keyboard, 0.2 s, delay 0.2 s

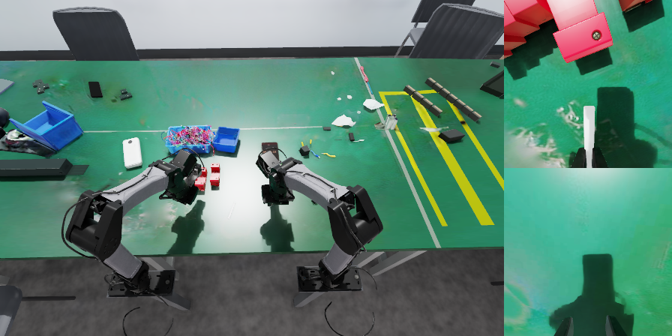R 83 912 418, -5 100 7, 99 4 12, 27. L -232 925 437, 6 99 13, 92 0 -40, 6. Camera 989, 0 85 52, 100 0 0

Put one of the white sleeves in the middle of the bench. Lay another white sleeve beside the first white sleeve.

R> d53 w5 i1 q7 l3 z5 L> d39 f3 s4 k1 x3
